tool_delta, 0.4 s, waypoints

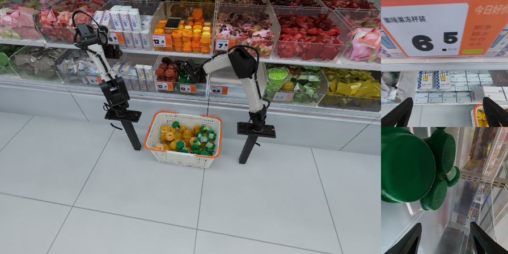R 79 702 1025, 29 44 85, 3 -89 45, 68. L -437 512 945, 14 55 82, 99 -1 -17, 94. Camera 1198, -1 78 63, 100 1 0

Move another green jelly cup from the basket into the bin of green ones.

R495524386511520503499 L500500500500500500500
